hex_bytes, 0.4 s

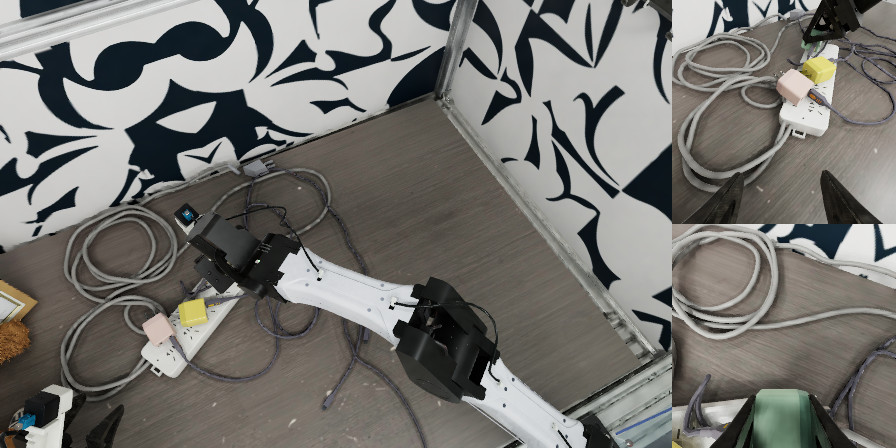R -228 717 323, -53 74 43, 63 0 77, 41. L -365 693 63, 24 52 82, 96 -2 -27, 65. Camera 776, -1 88 47, 100 1 0

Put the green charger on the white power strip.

8037FE7FD800800800FFF8008008008008008004FB
